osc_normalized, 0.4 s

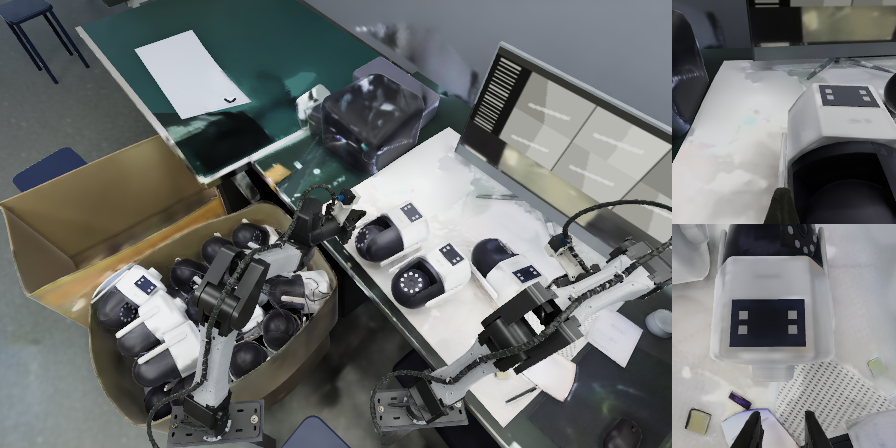R 196 -547 178, 39 12 -91, 31 -95 1, 27. L 462 -145 131, 47 -86 -22, -88 -48 1, 0. Camera -126 -44 981, 55 -3 -83, -7 -100 -1

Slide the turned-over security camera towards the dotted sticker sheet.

[-0.091, 0.004, -0.120, 0.017, -0.052, 0.006, 0.39, 0.000, 0.000, 0.000, 0.000, 0.000, 0.000, 1.00]
